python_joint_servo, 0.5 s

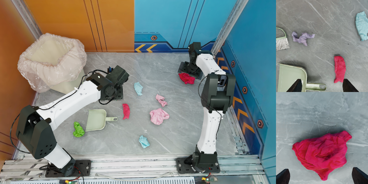R joints -3 128 108 -52 6 21, 507 -345 67, 30 -12 -95, -41 -91 -2, 91. L joints -41 95 80 -56 -18 -40, 314 101 157, 44 3 -90, 5 -100 -1, 59. Camera -110 1 851, 53 -3 -85, -3 -100 2
right.servo_j([-0.052, 2.242, 1.880, -0.900, 0.096, 0.368])
right.gripper.move(0.091)
left.servo_j([-0.713, 1.649, 1.389, -0.973, -0.307, -0.705])
left.gripper.move(0.059)

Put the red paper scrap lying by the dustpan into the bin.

right.servo_j([-0.031, 2.208, 1.851, -0.877, 0.221, 0.635])
left.servo_j([-0.859, 1.736, 1.249, -0.811, -0.328, -0.841])
left.gripper.move(0.058)
